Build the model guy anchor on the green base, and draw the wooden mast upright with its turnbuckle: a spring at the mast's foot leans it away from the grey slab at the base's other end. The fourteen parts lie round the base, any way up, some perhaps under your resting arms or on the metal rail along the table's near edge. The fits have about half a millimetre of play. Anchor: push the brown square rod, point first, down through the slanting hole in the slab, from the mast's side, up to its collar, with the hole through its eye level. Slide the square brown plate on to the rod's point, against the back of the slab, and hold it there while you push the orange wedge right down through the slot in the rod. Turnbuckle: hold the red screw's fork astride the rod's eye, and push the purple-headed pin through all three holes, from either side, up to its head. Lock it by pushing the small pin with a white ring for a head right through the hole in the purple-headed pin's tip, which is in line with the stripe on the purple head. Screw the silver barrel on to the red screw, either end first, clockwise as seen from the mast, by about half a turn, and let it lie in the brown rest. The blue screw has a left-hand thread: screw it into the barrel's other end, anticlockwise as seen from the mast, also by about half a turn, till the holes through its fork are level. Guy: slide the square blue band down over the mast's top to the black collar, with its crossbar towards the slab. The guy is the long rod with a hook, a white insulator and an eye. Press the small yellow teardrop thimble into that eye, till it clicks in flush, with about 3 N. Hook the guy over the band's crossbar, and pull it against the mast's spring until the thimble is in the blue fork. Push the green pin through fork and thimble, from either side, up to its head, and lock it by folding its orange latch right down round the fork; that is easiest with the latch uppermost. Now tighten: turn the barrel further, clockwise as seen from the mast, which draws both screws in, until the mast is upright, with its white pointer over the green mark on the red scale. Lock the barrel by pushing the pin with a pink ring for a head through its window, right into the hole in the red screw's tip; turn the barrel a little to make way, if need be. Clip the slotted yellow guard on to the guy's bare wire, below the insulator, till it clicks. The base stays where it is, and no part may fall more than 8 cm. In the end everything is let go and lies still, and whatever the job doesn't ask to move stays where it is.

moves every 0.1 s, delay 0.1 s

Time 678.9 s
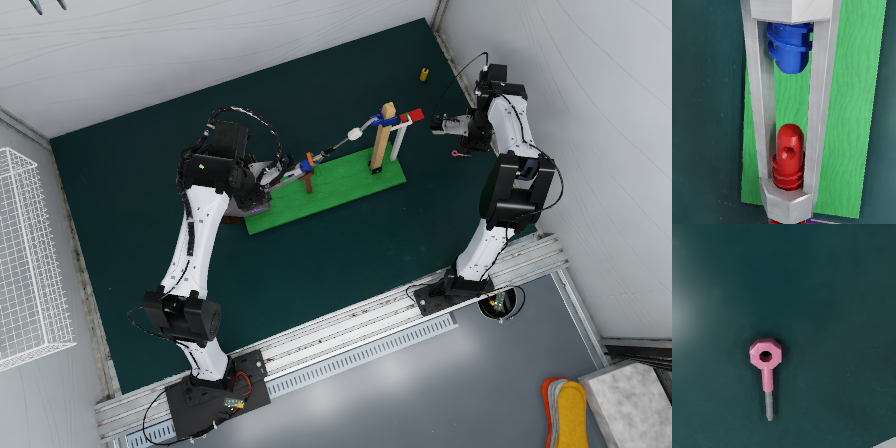C576 R583761369502600503521496598042 L454731331520595526540516410063

R498502495497500501500 L501504500
R498500497 L500503500
R498499498 L500504500
R498499498 L500503500
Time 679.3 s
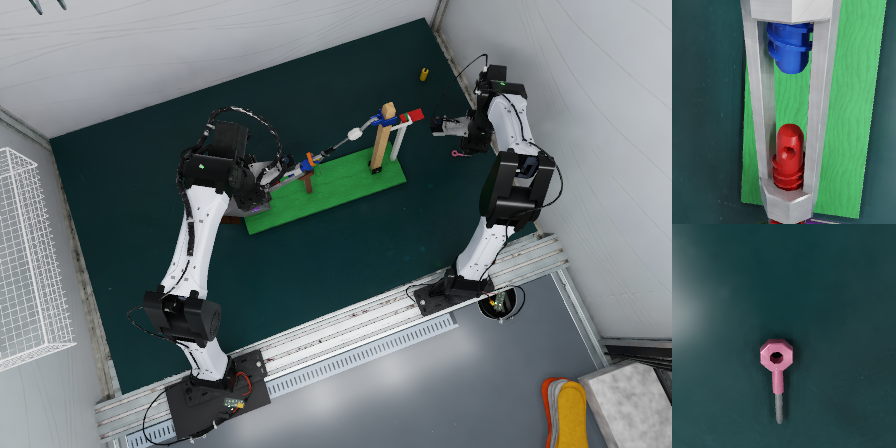C576 R584761368502600500522499598042 L454731331520595526540516410063

R498499498 L501504500
R498499499 L501504500
R498499499 L500504500
R498499499 L500504500
L500503500
L500503500
L500503500
L500504500
L501503500
L500503500
L500503500
L501503500
L500503501
L500503501
L501503501
R495507501500499500500 L501503501
R490515502 L500504501
R487521502500498500500 L500503501
R484526502 L500504501
